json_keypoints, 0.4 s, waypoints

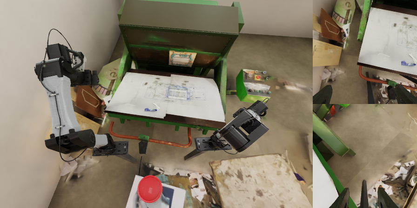R 147 -522 192, 27 -40 -88, -83 -56 0, 41. L 277 357 479, 48 0 -88, 1 -100 0, 92. Camera -149 30 1021, 46 -1 -89, -4 -100 -1
{"right": {"points": [114.3, -474.3, 296.9, 172.4, -504.8, 191.9, 121.9, -539.4, 191.9]}, "left": {"points": [219.9, 356.5, 583.9, 278.0, 300.6, 478.8, 276.7, 412.8, 478.3]}}

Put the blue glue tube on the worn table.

{"right": {"points": [180.9, -406.3, 306.0, 248.5, -398.5, 202.4, 224.1, -455.8, 200.8]}, "left": {"points": [219.9, 356.5, 584.1, 278.1, 300.7, 479.0, 276.9, 412.9, 478.6]}}
